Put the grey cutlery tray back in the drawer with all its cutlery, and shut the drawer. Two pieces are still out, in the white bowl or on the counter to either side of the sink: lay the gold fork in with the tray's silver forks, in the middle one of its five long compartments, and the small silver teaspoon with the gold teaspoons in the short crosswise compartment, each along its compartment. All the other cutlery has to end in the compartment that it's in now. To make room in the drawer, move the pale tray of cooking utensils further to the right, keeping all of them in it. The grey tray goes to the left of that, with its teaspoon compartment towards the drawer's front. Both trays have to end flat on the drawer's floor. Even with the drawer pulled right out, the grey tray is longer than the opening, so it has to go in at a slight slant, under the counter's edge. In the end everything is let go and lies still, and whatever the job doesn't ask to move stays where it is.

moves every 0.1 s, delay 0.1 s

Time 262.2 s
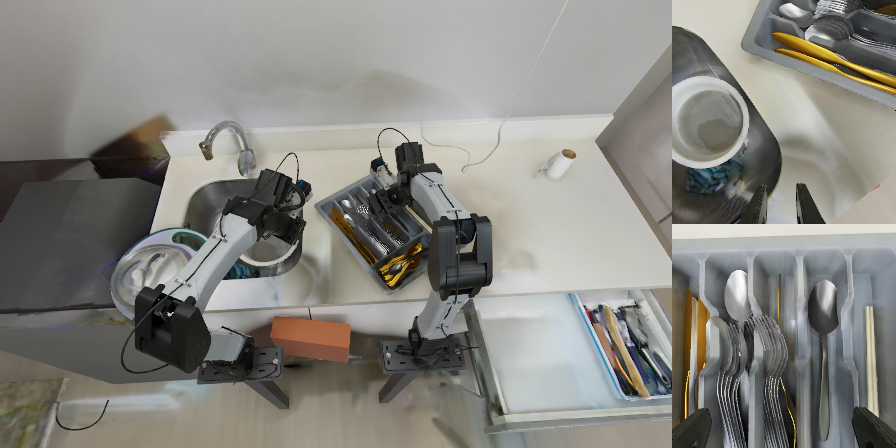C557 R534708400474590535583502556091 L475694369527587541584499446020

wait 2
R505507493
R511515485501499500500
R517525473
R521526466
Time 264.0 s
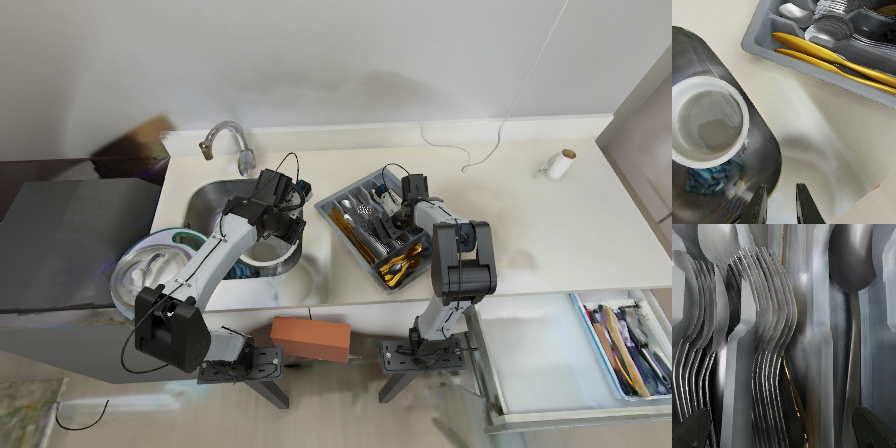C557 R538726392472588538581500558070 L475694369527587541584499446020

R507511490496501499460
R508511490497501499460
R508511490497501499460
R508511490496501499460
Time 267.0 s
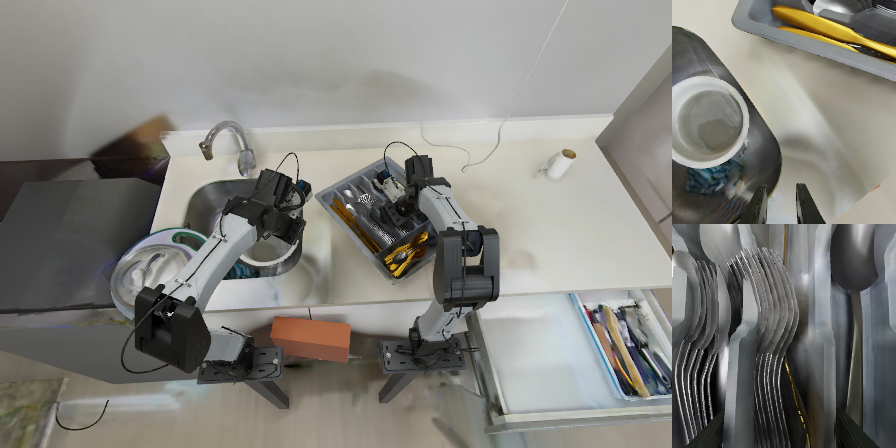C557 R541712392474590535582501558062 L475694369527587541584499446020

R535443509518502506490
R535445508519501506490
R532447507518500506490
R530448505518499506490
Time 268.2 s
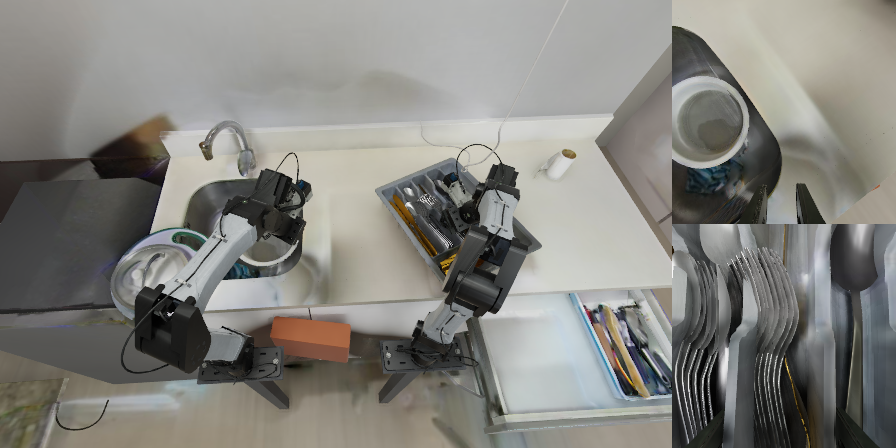C557 R584709386483589542590497544062 L475694369527587541584499446020

R534461505515499502490
R534459504516499502490
R534459504517499502490
R533459501517500502490
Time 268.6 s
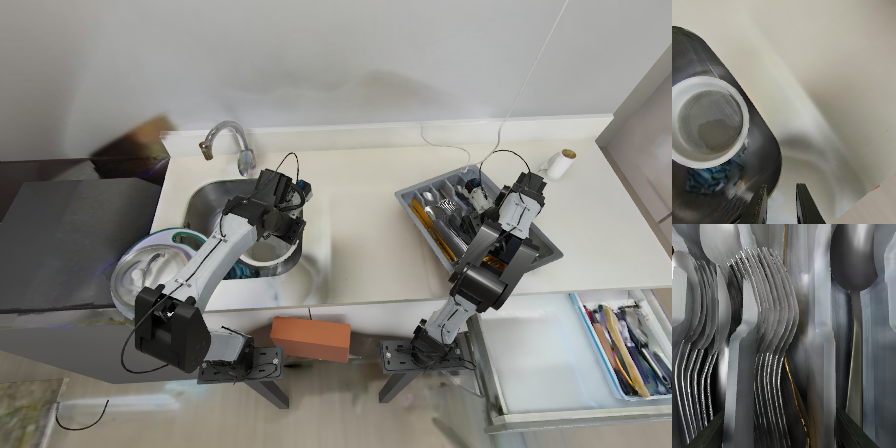C557 R598710382485589542592497540062 L475694369527587541584499446020

R533460499516500501490
R532460497516500501490
R533460496516500500490
R532460495516501500490
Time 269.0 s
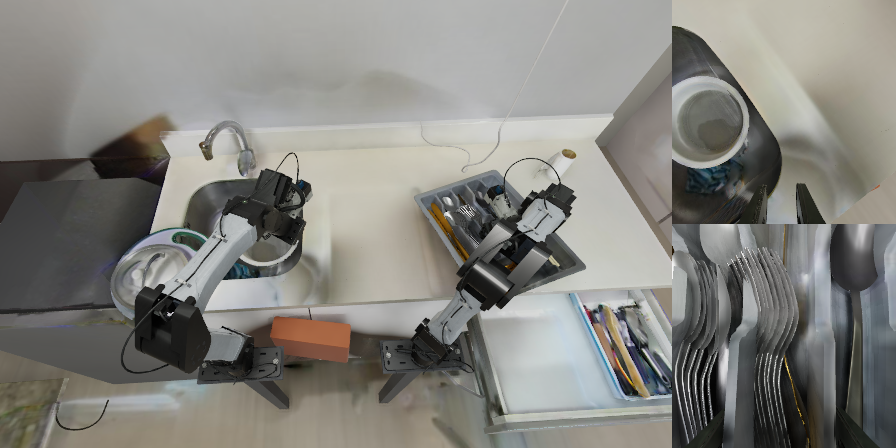C557 R610710375486589543593497536062 L475694369527587541584499446020

R532460493516501499490
R531460491516501499490
R531460490516501499490
R530461489516502498490
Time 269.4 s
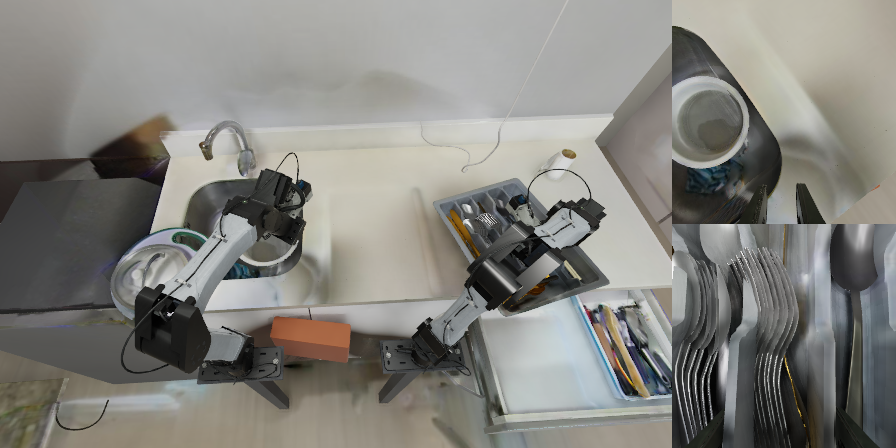C557 R622710367488589544595497531062 L475694369527587541584499446020

R529461488516502498490
R528461486515502498490
R527461484515502498490
R526462482514502497490
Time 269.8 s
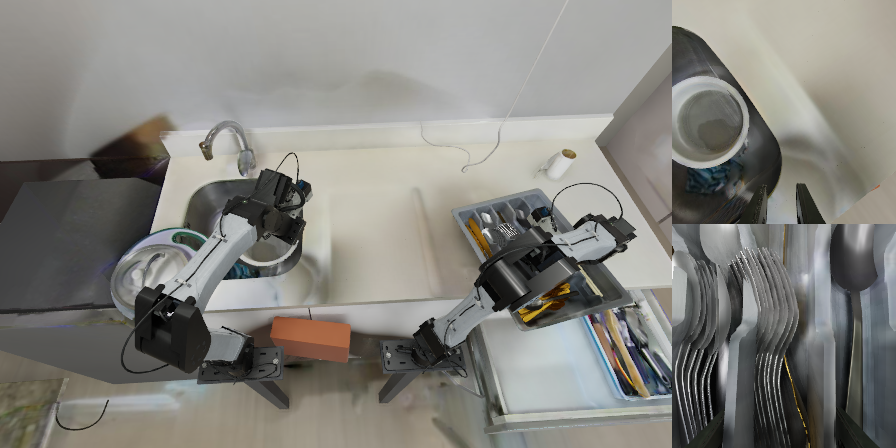C557 R632709357491589544596497526062 L475694369527587541584499446020

R525463481514502497490
R523463479513502497490
R522464478513503497490
R520464477512503496490
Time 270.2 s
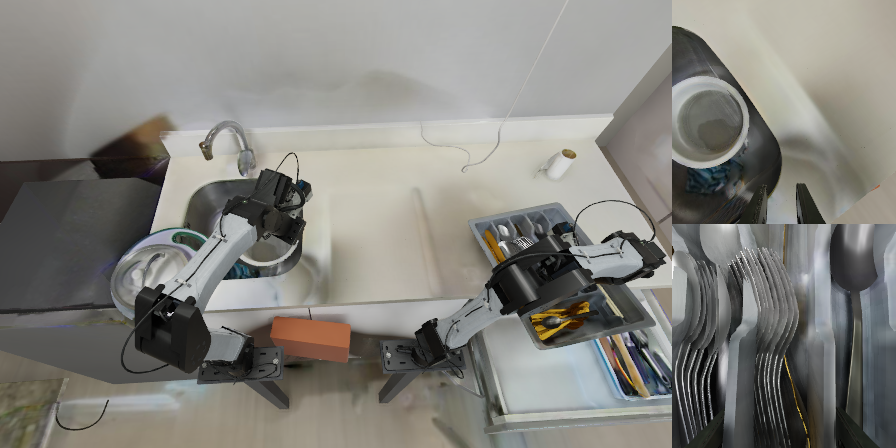C557 R639709345491589544598499522062 L475694369527587541584499446020

R519465475512503496490
R517466474511503496490
R517468473511504495490
R516470472510504495490
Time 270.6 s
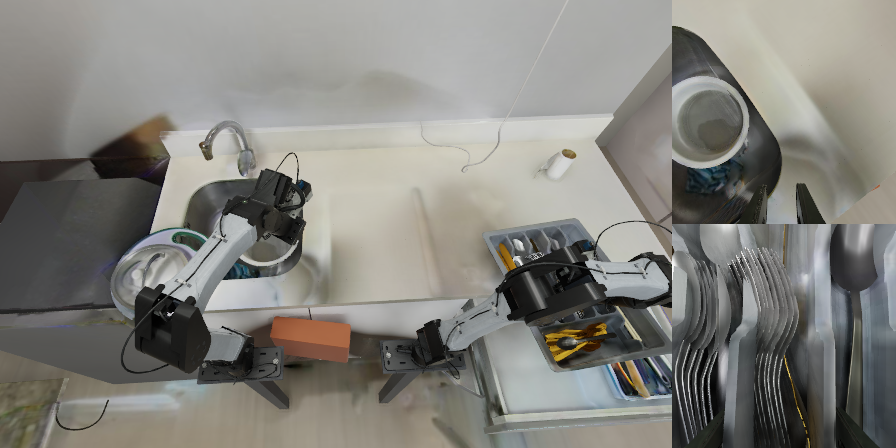C557 R645709332492589544598500518062 L475694369527587541584499446020

R514471471509504495490
R513473469508504495490
R513474468506503495490
R512476467505503495490
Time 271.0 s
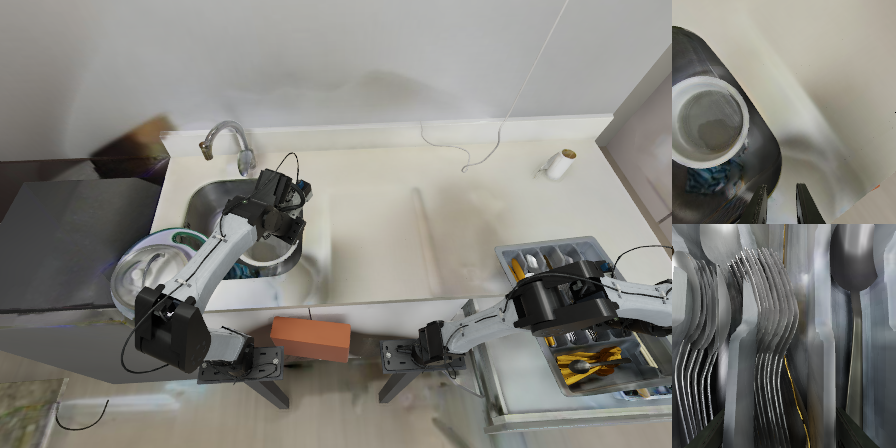C557 R649710319493590544599501514062 L475694369527587541584499446020

R512478466504503494490
R510479466503503494490
R508480465502503495490
R507481464501503495490
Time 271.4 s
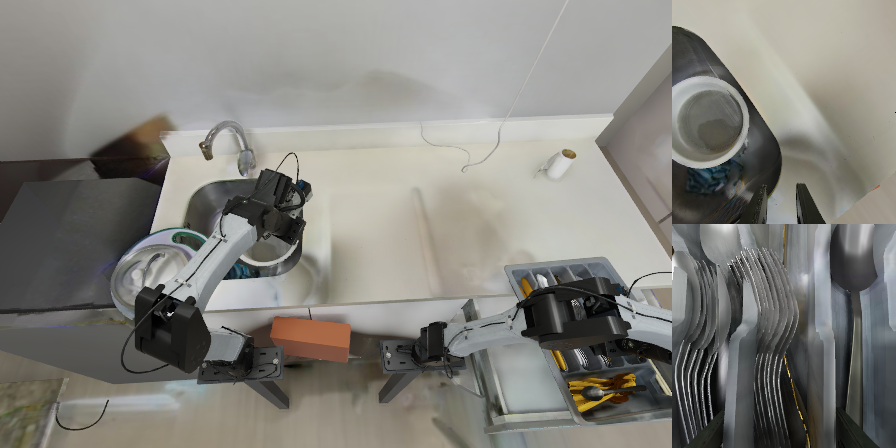C557 R652712306493591541599502511062 L475694369527587541584499446020

R507483464501503495490
R507490466500503495490
R506496469499503495490
R504505479498502495490
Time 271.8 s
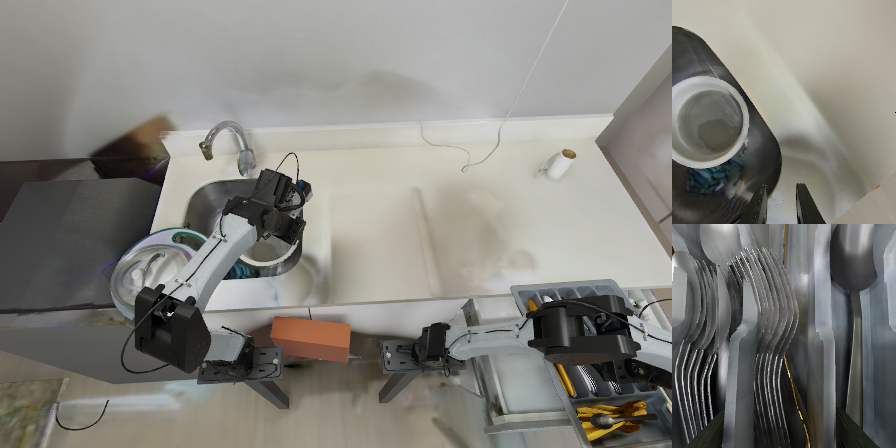C557 R653717293494592538600503509062 L475694369527587541584499446020

R504511487498502495490
R497504496
R491506503501502501490
R492505504
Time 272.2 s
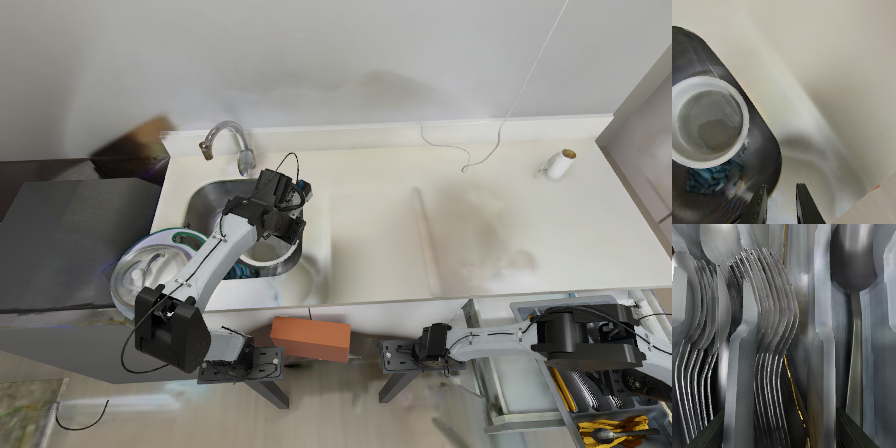C557 R655725289496594533600501510062 L475694369527587541584499446020

R496504504500503498490
R495499504501503499490
R494496505501503500490
R496495506501503500490
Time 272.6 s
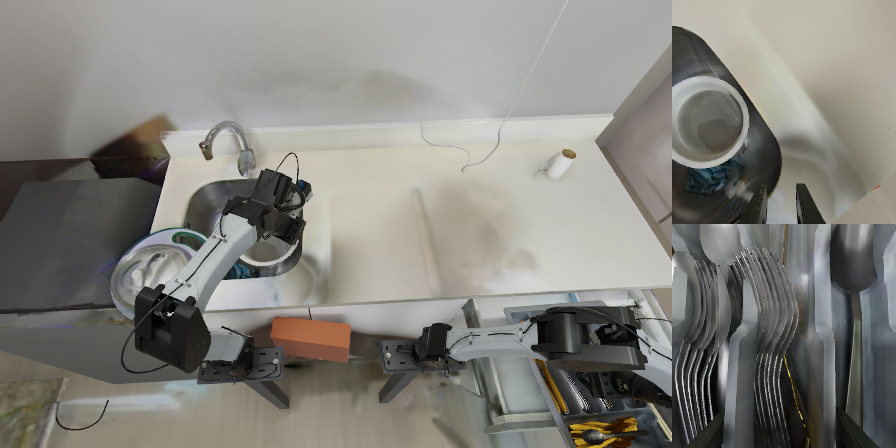C557 R654731288497595531600500509062 L475694369527587541584499446020

R497494506501503499490
R497493507502502499490
R496492506502502499490
R496492506
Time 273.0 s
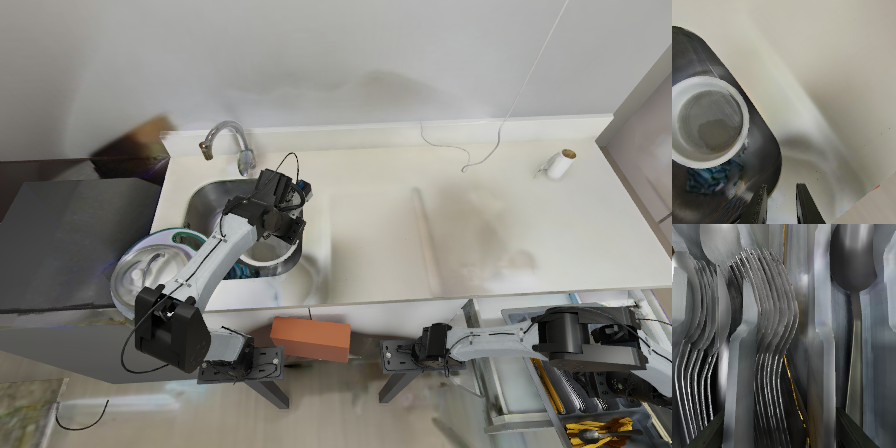C557 R654735289496595530600501509062 L475694369527587541584499446020

R497493506501503499490
R497490506
R497488506
R497485505502502499490
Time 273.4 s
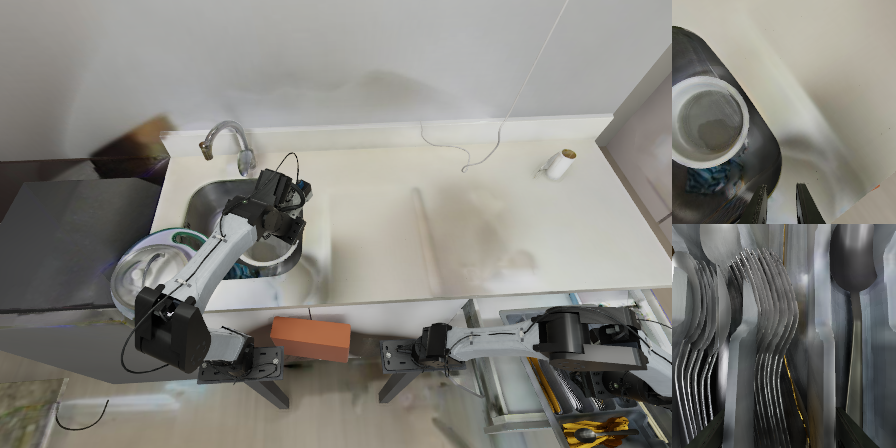C557 R654737289496596529600501509062 L475694369527587541584499446020

R497484504502502499490
R498484504502502499490
R498484504502502499490
R498484505502502499490
R498483505502502498490
R498482505502502498490
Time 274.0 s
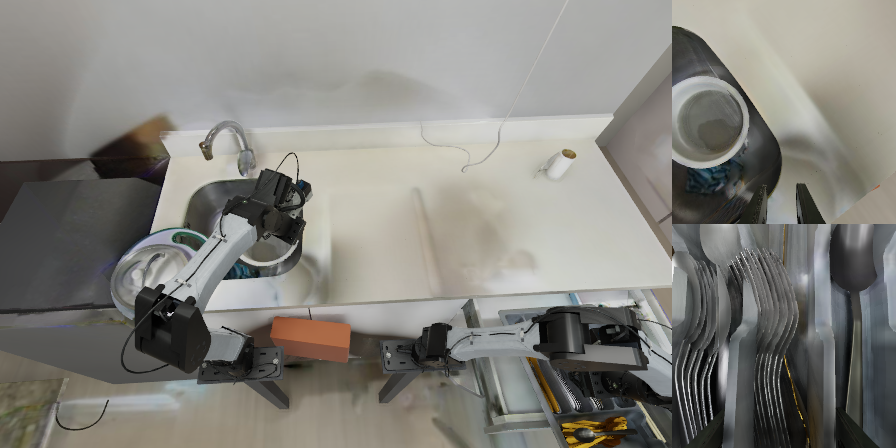C557 R654738289496596529600502509062 L475694369527587541584499446020

R498482504502502498490
R498482504502502498490
R498482505502502498490
R496490509502502498490
R493499514501502497490
R491500525501502498490
R489494534502503499490
R493486539502503498490
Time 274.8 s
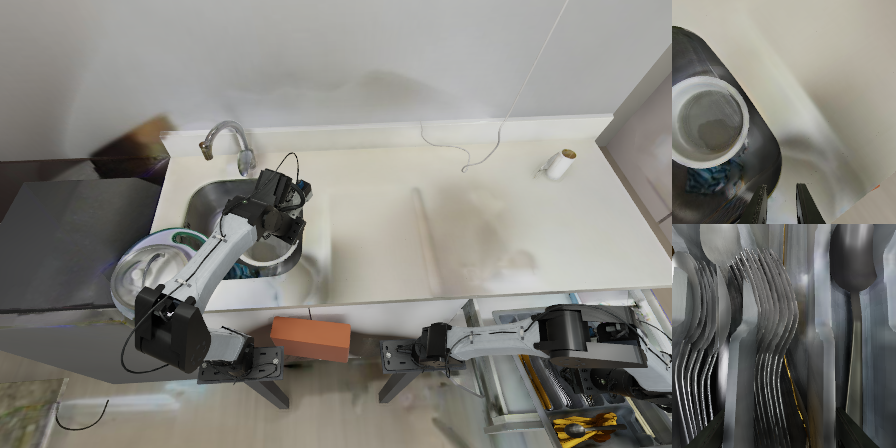C557 R651746294495596528599503510062 L475694369527587541584499446020

R498481541503504496490
R496477541503505497490
R496475541504505496490
R497476539505506496490
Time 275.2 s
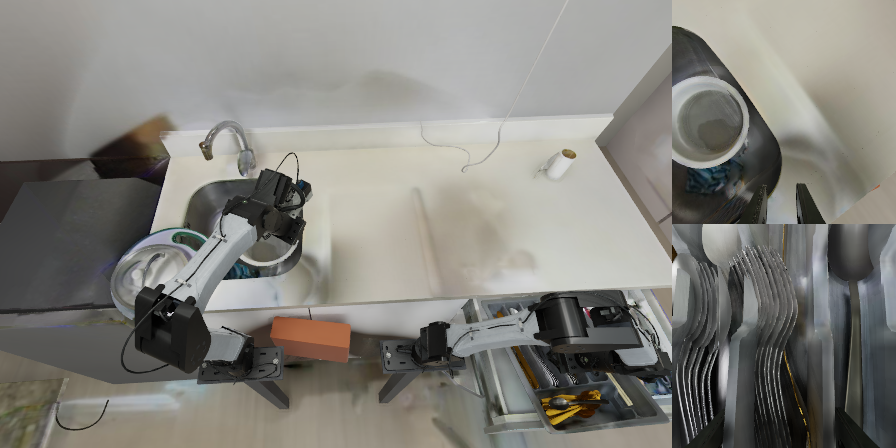C557 R650750307494596526599503512062 L475694369527587541584499446020

R499476538505506496490
R501479535507505496490
R502482534509505495490
R502487530511505496490
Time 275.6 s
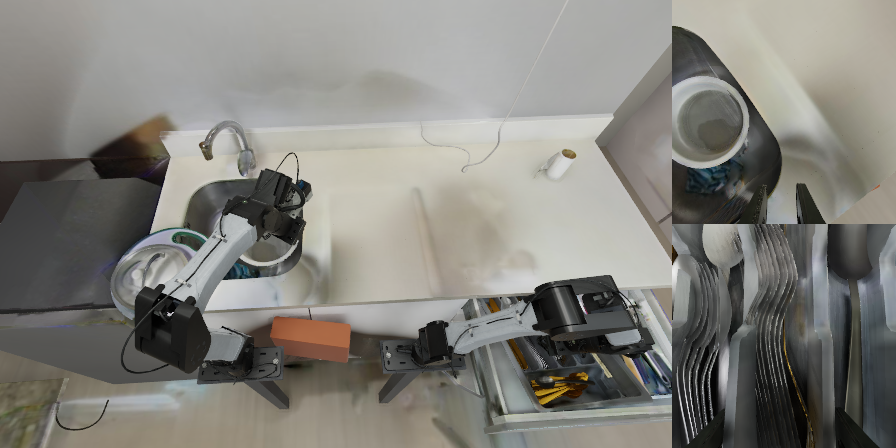C557 R650753316496596526599502510062 L475694369527587541584499446020

R499492527512504498490
R498496521514504500490
R497501516516503501490
R496505511517503502490
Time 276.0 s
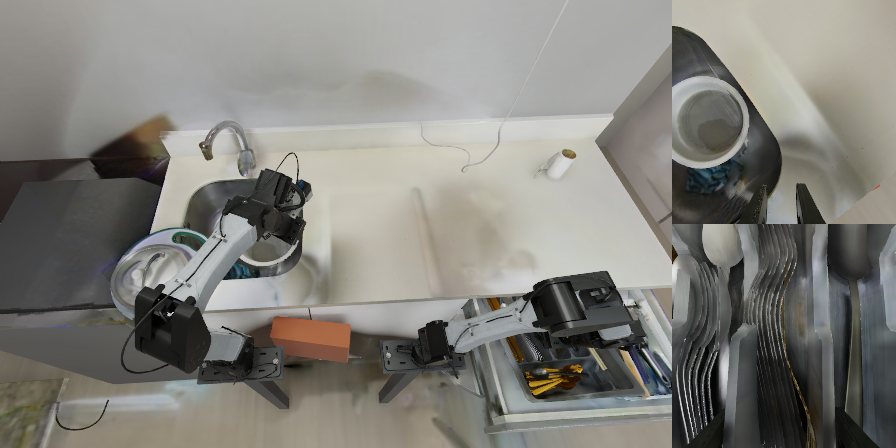C557 R650757321498595532600499509062 L475694369527587541584499446020

R497507508516502502490
R498506504515502501490
R499505502514501500490
R499500502511501500490
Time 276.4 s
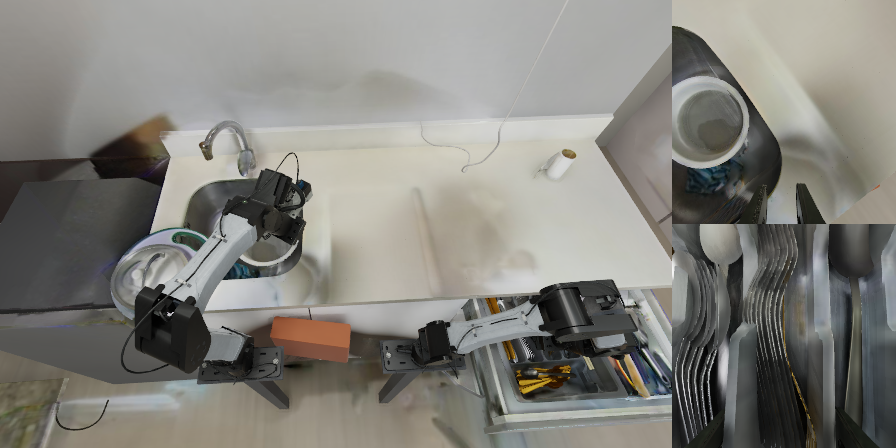C557 R649763323496590543600500508062 L475694369527587541584499446020

R499499501508501500490
R499498501506501500490
R499499501505501500490
R499499501505501500490
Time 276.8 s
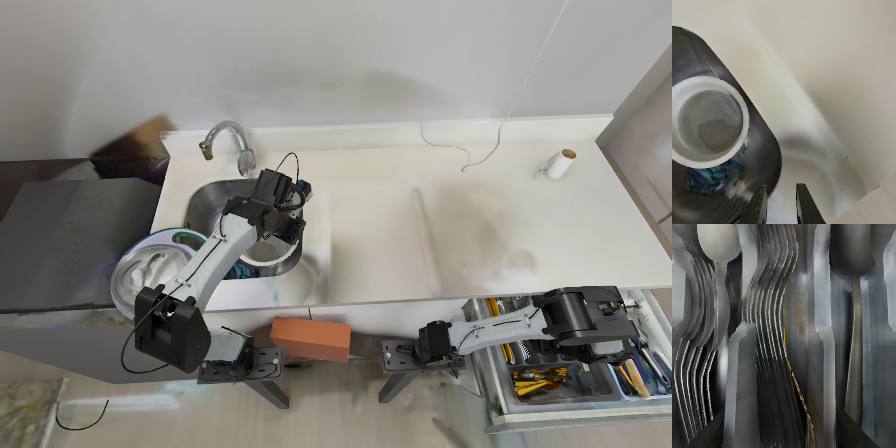C557 R649765323497589546600500508062 L475694369527587541584499446020

R498502500505501500490
R498505499504501500490
R498507499504501500490
R498510498504501500490
R498510498504501500490
R498510498504501500490
R498510498503501500490
R498510498
R498510498
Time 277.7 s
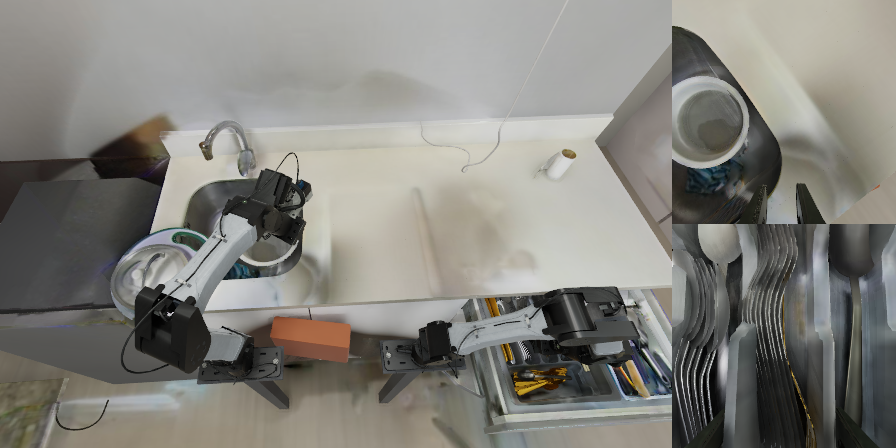C557 R649765323497588547600500507062 L475694369527587541584499446020

R498510498
R498510498
R498510498
R495503496
R491496494
R491497494503501500515
R491497494502501500515
R492497494502501500512
R493496495
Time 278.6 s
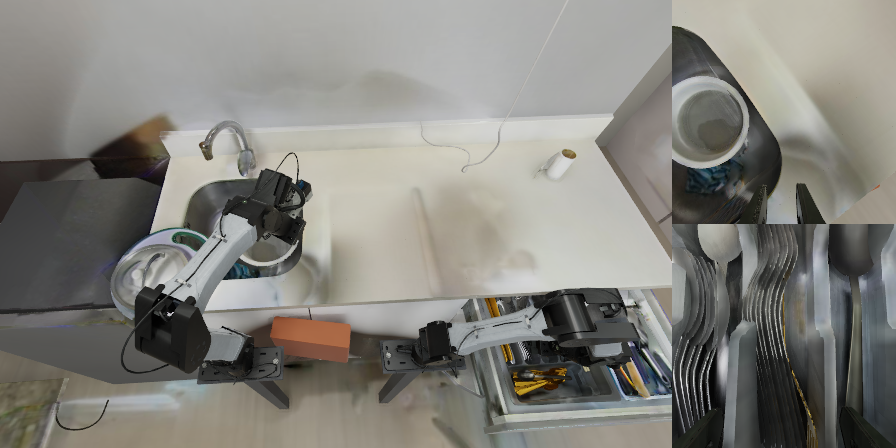C557 R649765322498588548600499507075 L475694369527587541584499446020

R493496495
R493496495
R495483492
R498469488
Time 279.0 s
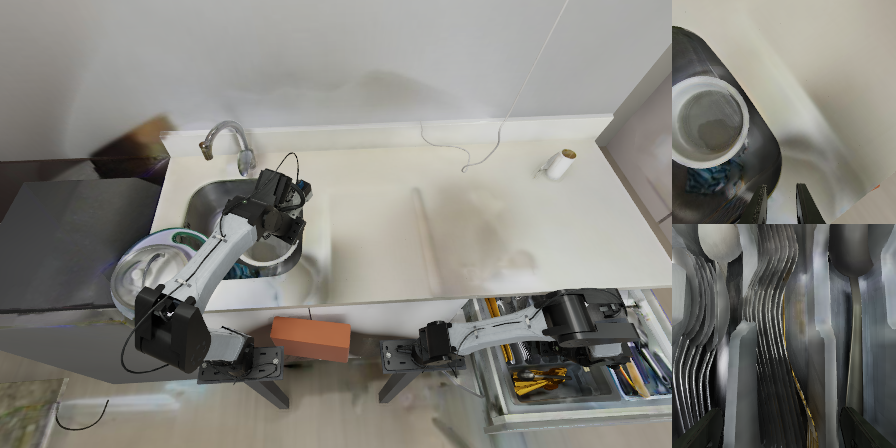C557 R649765322498587549600499507075 L475694369527587541584499446020

R503454479500502501500
R511444472500504499500
R514452464499509499487
R510464459498513501487
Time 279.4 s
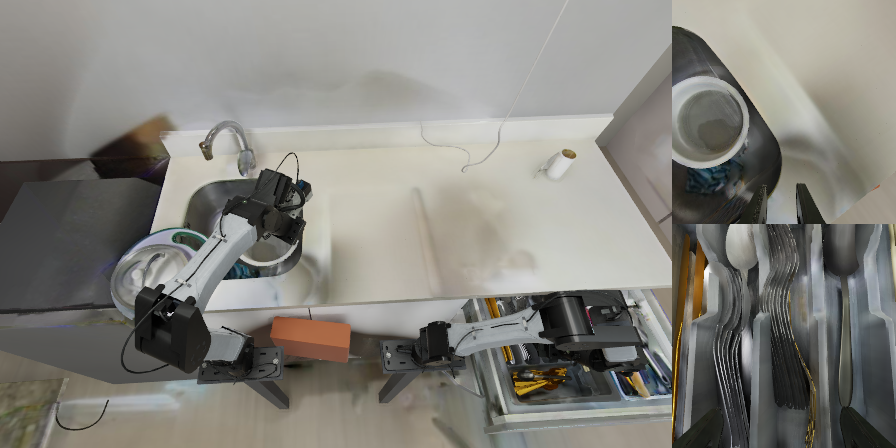C557 R650753315495587549600504503069 L475694370527587541584499446020

R503476456497516505485
R500481455496517508490
R501481453495518508486
R501482453495518508490
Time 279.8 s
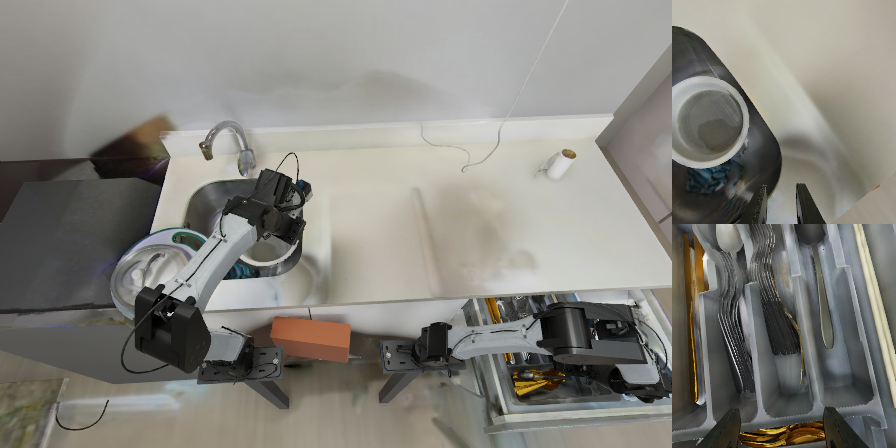C557 R651747303497587548598511486049 L475694370527587541584499446020

R498485453495519509486
R497487453495519510490
R496490453495519511485
R495493453495518511489
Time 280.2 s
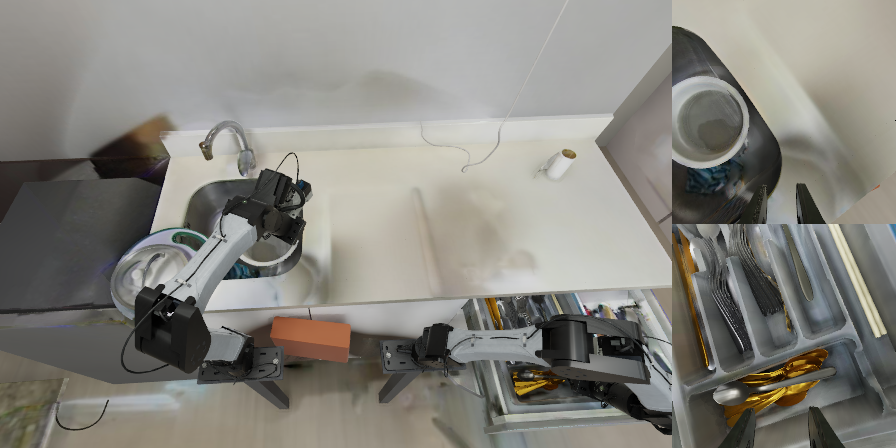C557 R652741289499589546593518468029 L475694370527587541584499446020

R492498453496518513485
R491500453496519514490
R492503453497519513490
R491505454497519513494
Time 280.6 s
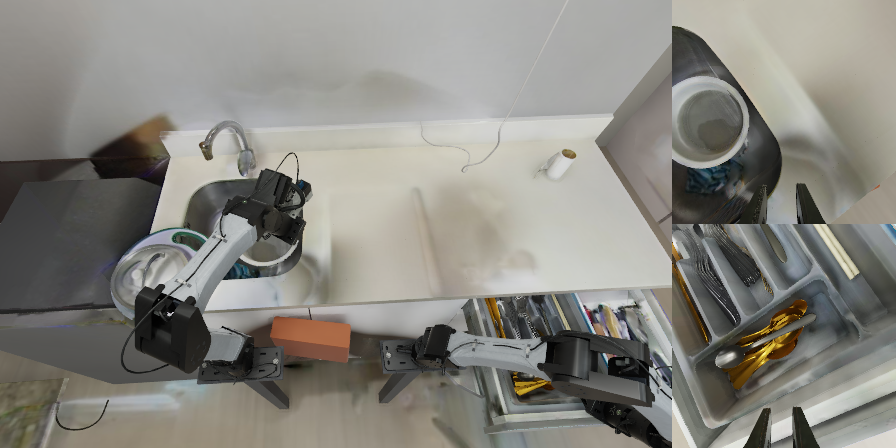C557 R652739274498590544583526451012 L475694370527587541584499446020

R490506468498514510500
R490508472498512509500
R490508475499511509500
R491509474500511509500
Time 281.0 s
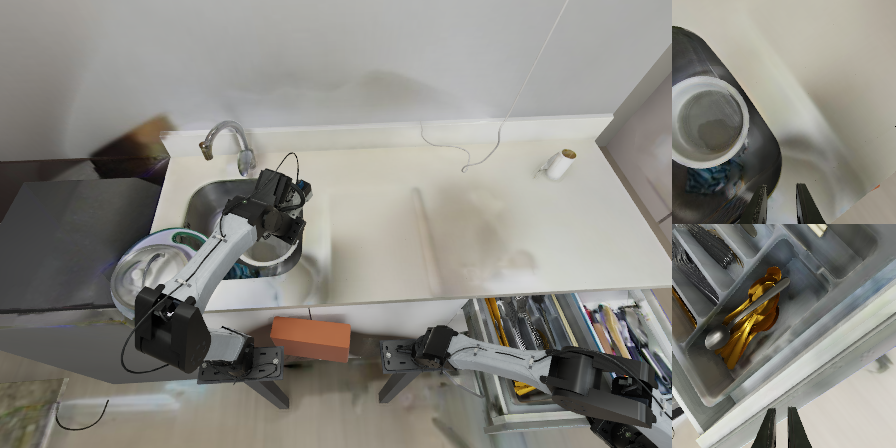C557 R652740265498590543574530440009 L475694370527587541584499446020

R489508477500510508500
R489508481500508507500
R490506484500507507500
R490507486500506507500
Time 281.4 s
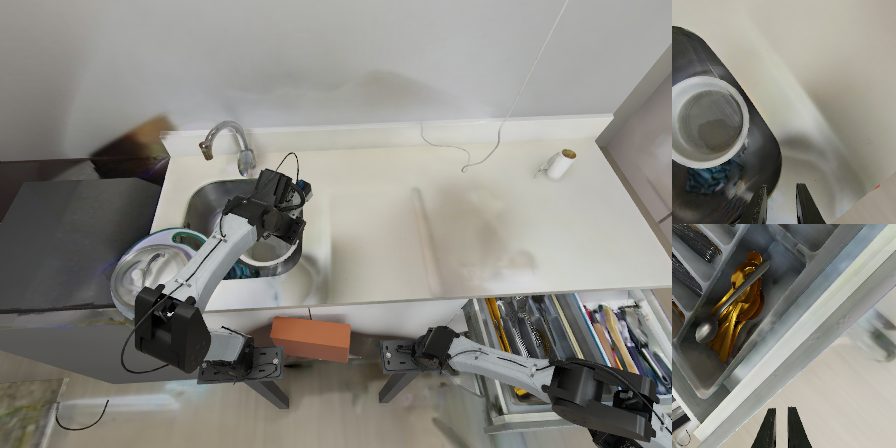C557 R651741260498590543568533434009 L475694370527587541584499446020

R490507486500506506500
R489507487501506506500
R489506487501505506500
R489507487501505506500
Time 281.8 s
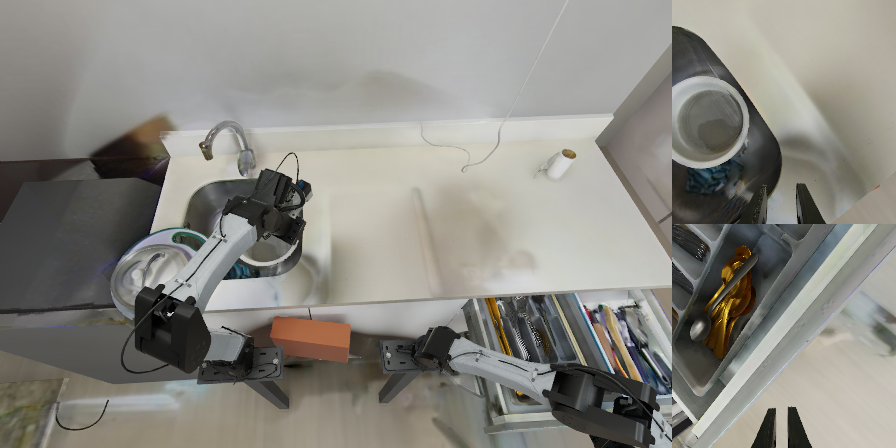C557 R651742257498590544564535432009 L475694370527587541584499446020

R490506490500504505500
R490505493500503505500
R490503495500503505500
R490503495500502504500
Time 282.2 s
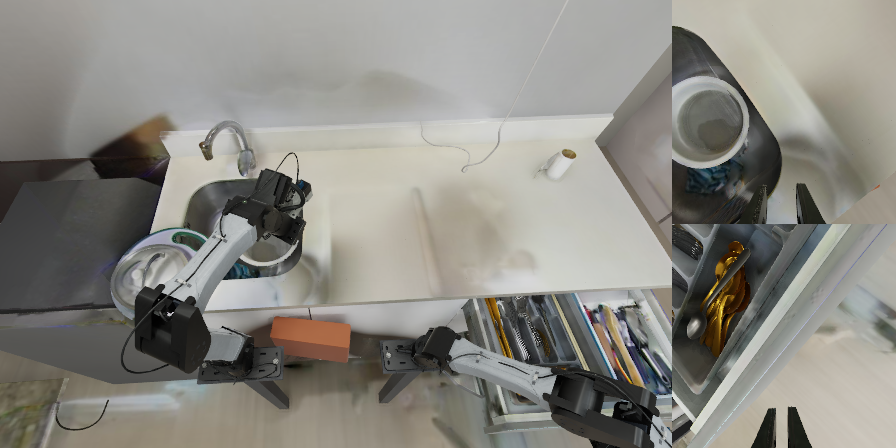C557 R651743255498590544563535430009 L475694370527587541584499446020

R490504495500502504500
R490504496500502504500
R490504496500502504500
R490504496501502504500
R490504496501502504500
R490504496500502504500
R490504496500502504500
R490504496501501504500
R490504496501501504500
R490504496500501504500
R490504496500502504500
R489503496500502504500
R489503496501501504500
R489503496501501504500
R490503496500502504500
R490503496500502504500
R490503496500501504500
R490503496501501504500
R490503496500501504500
R490504496500501504500
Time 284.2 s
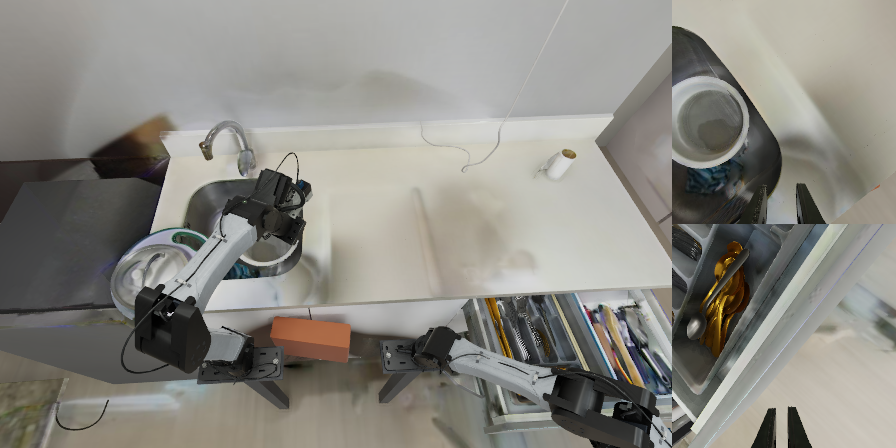C557 R651743255498590544562536430009 L475694370527587541584499446020

R490504496500502504500
R490504496501502504500
R490516497501506506500
R490529497502510508500
R488542499503515511500
R485550503504518514500
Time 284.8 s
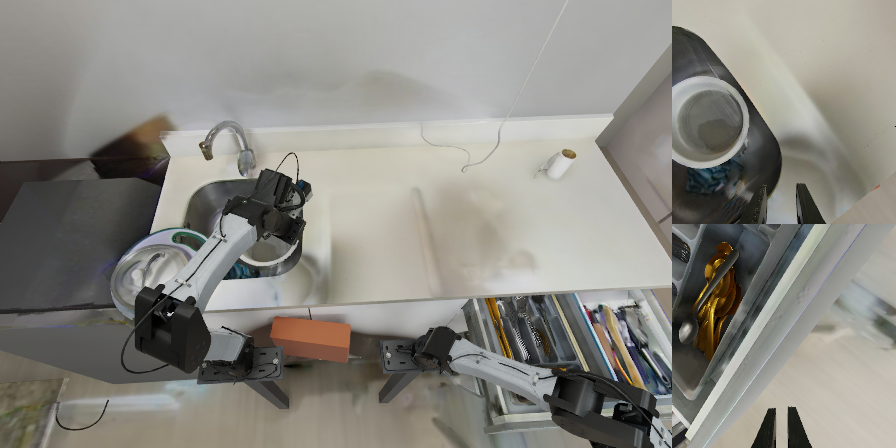C557 R652747254499590543559536427009 L475694370527587541584499446020

R482545512506519516500
R482537521508520516500
R484523530509518514500
R485513537510517513500
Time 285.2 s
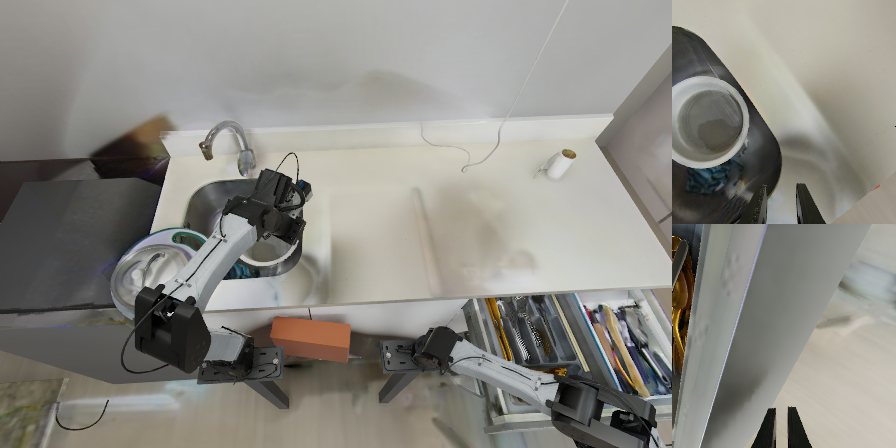C557 R649760257496588547539545419009 L475694370527587541584499446020

R487506546511512512500
R489500551512509510500
R489494562515507509500
R490493571518505509500
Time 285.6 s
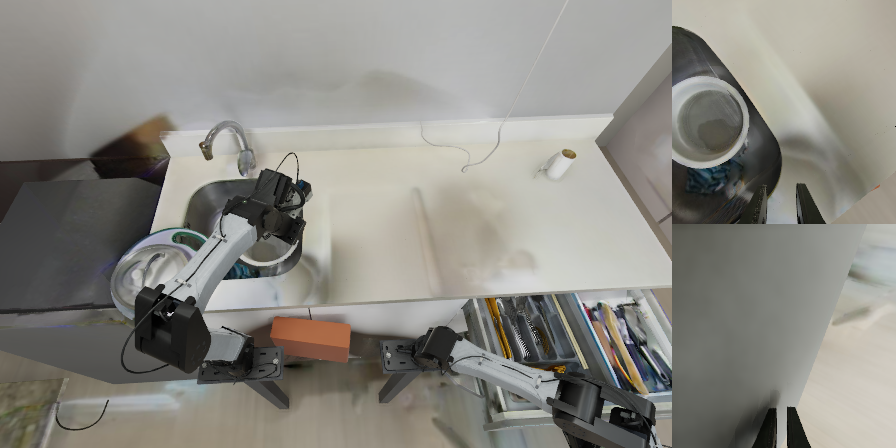C557 R648764264496587550526549417008 L475694370527587541584499446020

R489492577521505509500
R490492577522506508500
R490491575521506508500
R491489570519506507500
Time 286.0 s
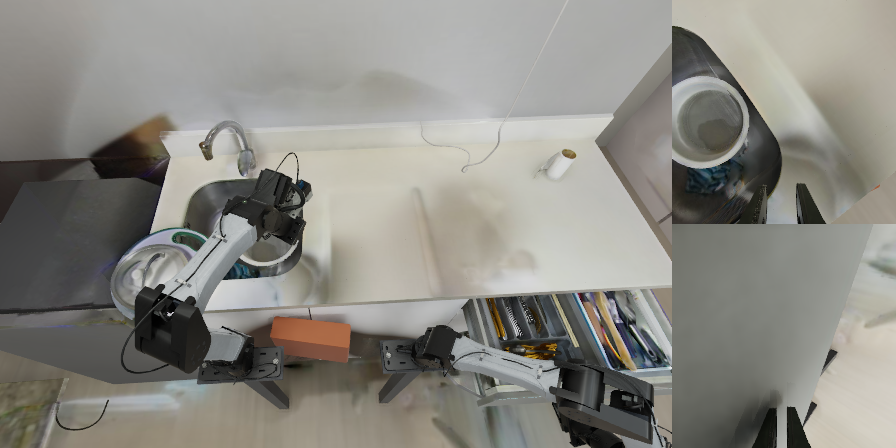C557 R647764279493580560520560423008 L475694370527587541584499446020

R492487565518507507500
R492486561517507507500
R492485558517507507500
R493485557516507507500
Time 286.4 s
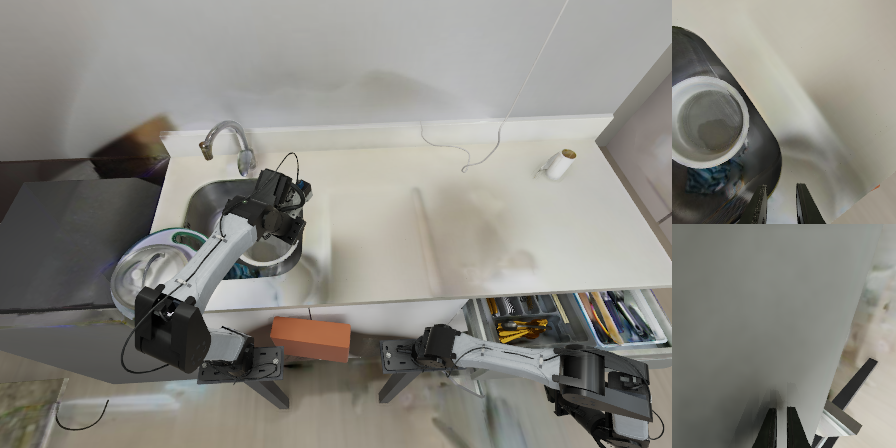C557 R645765298491569572512572432008 L475694370527587541584499446020

R493484558516507507500
R493484559516507507500
R492483560516506507500
R491482560515505506500
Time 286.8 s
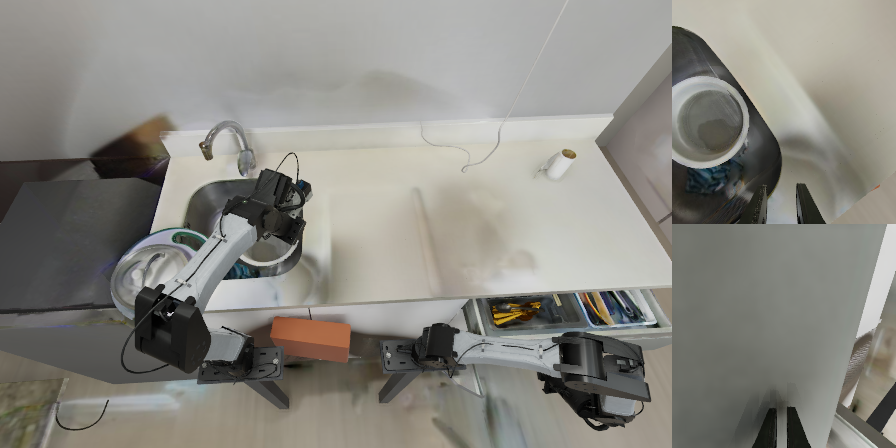C557 R645765313493562579506579439008 L475694370527587541584499446020

R491482560514503505500
R490481558513503505500
R490481557513502505500
R489481555512502506500
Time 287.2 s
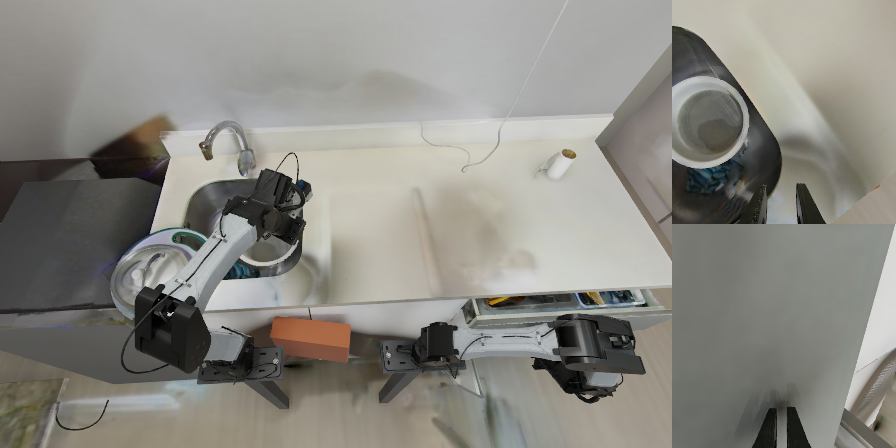C557 R644766329494556583505583445008 L475694370527587541584499446020

R490481548510502506500
R490481541509502507500
R491482534507502507500
R491483530506502506500
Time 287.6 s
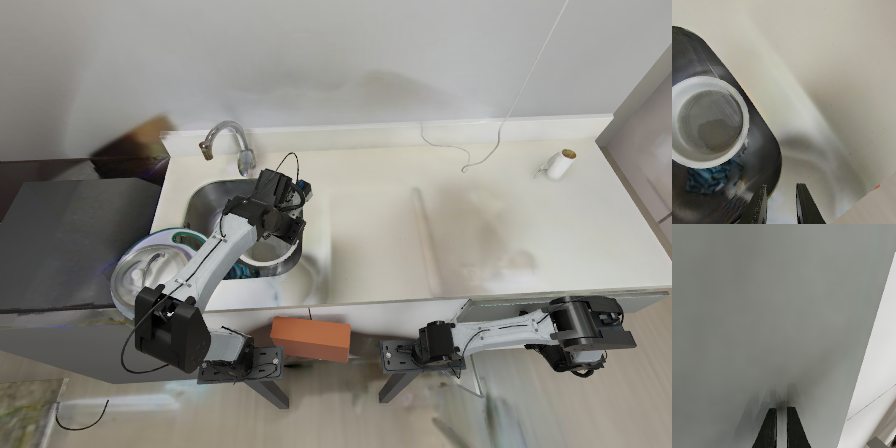C557 R644766341494551586504586449008 L475694370527587541584499446020

R492483521505502505500
R492484520504501504500
R492484520504500504500
R492485520504500503500
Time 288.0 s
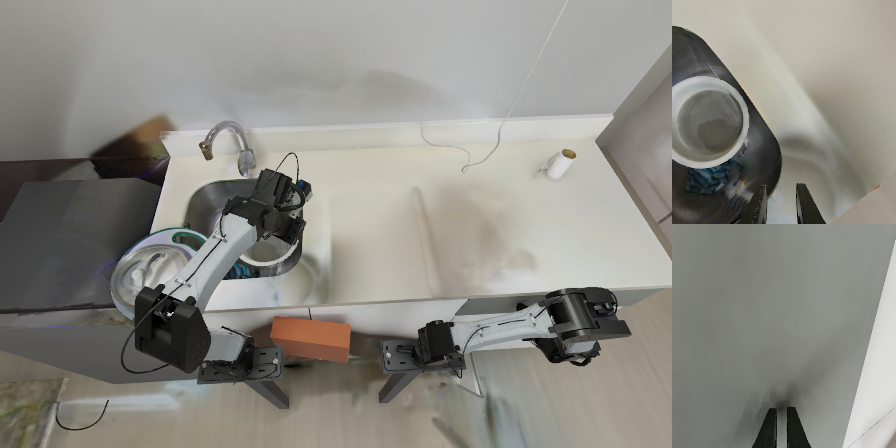C557 R643766346495551586501586449008 L475694370527587541584499446020

R493485518504499502500
R492485517504499502500
R492485519504498501500
R491485522504497500500
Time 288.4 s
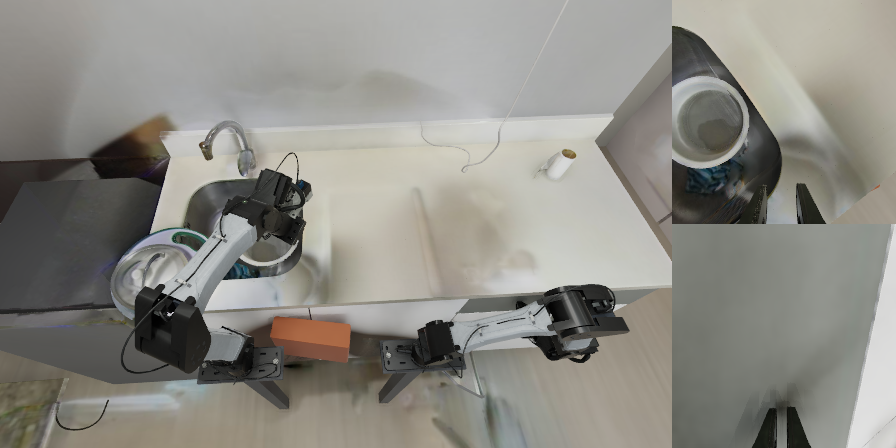C557 R644766347496551586498586449008 L475694370527587541584499446020

R490484525505496500500
R489484528505495500500
R488484528505494500500
R487483528505493500500
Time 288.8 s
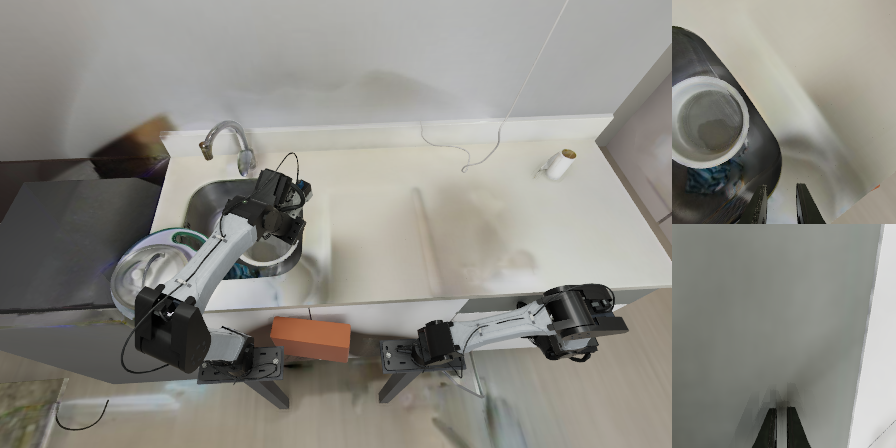C557 R645767347499552585496585448008 L475694370527587541584499446020

R486483527506493500500
R486482528506492499500
R486482528506492499500
R486482528506492499500
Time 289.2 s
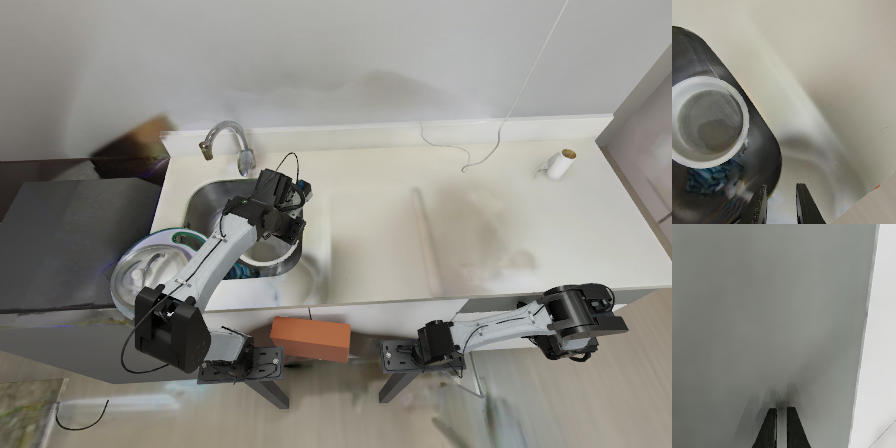C557 R645767347499553585495585447008 L475694370527587541584499446020

R486482528506492499500
R486482527507492499500
R486482528507492499500
R487478517507492499500
R488474506507492499500
R491469494507492498500
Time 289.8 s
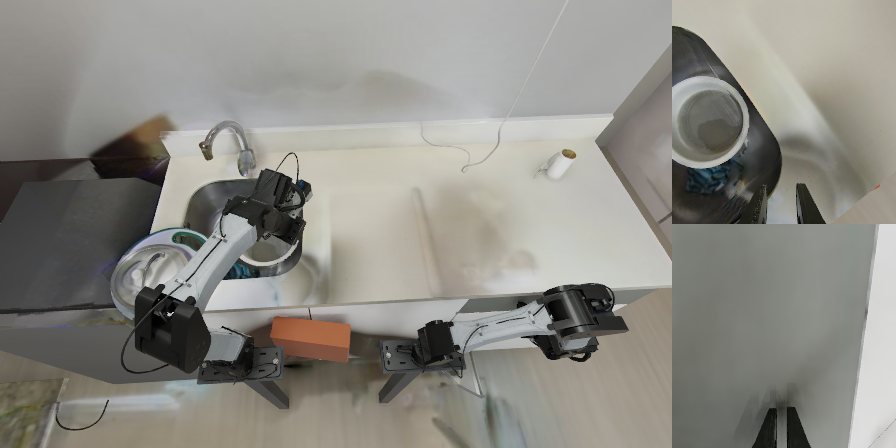C557 R644767347496553585494585447008 L475694370527587541584499446020

R496466484507493495500
R505471485507496491500
R512474479505498489500
R511476477503499491500
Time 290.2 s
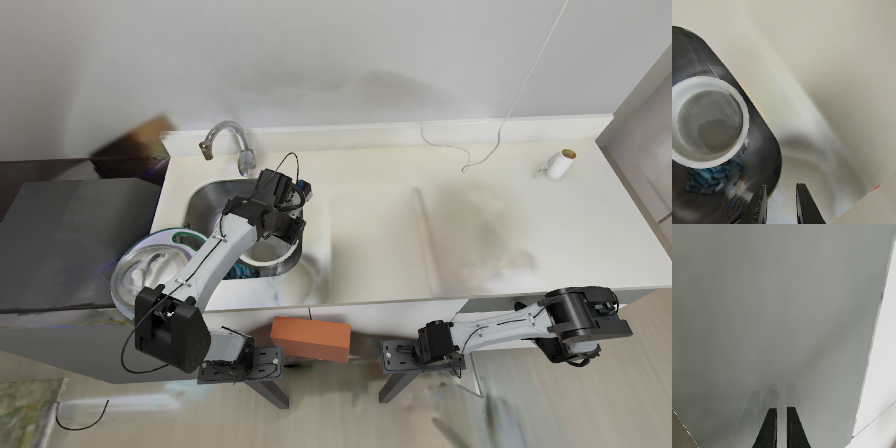C557 R640761343490548587494587451008 L475694370527587541584499446020

R509478477502499492500
R510480481502500491500
R509481484502499492500
R507482485501499493500
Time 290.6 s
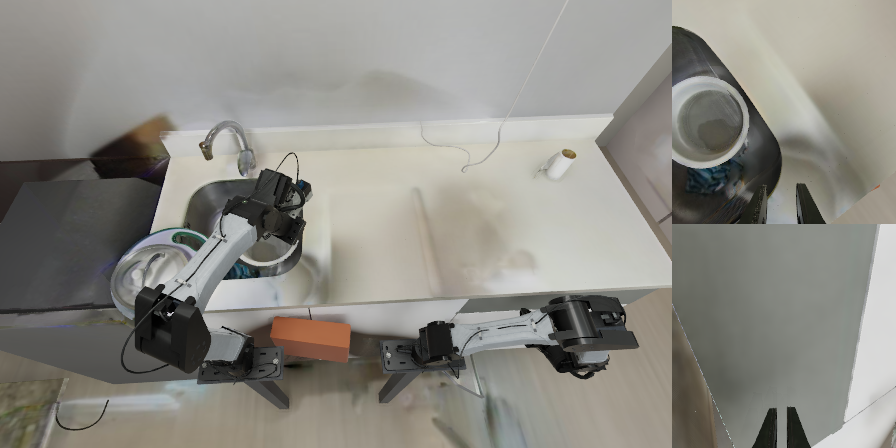C557 R641759338490547588496588452008 L475694370527587541584499446020

R507483486501500493500
R506485486501500494500
R505485487500500495500
R507485487500500495500
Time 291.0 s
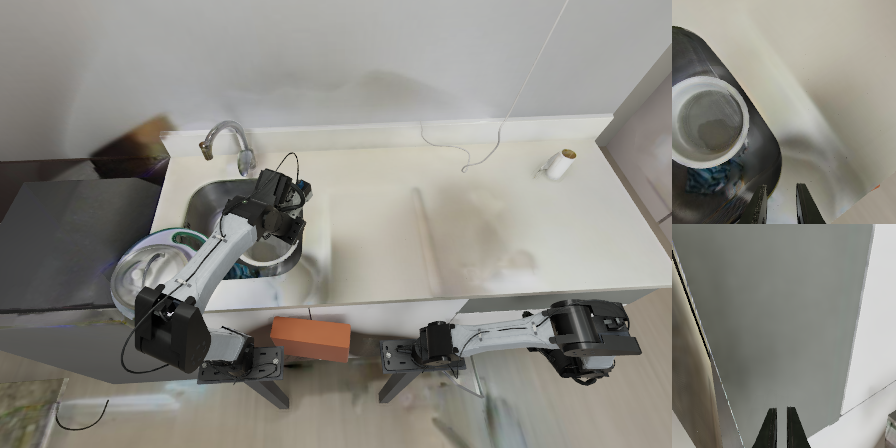C557 R642757335491547588497588453008 L475694370527587541584499446020

R505486487500500495500
R505487489500500495500
R504489491500500496500
R504490493499501496500
